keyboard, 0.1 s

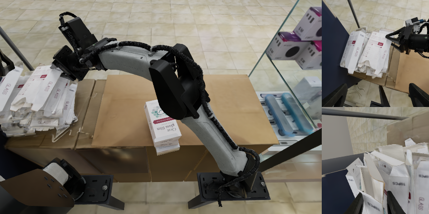R -351 390 430, -87 47 14, 46 88 -10, 34. L -357 226 251, -19 75 64, 96 0 28, 94. Camera 555, 1 82 58, 100 -2 0

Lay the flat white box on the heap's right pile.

R> r1 s1 z22
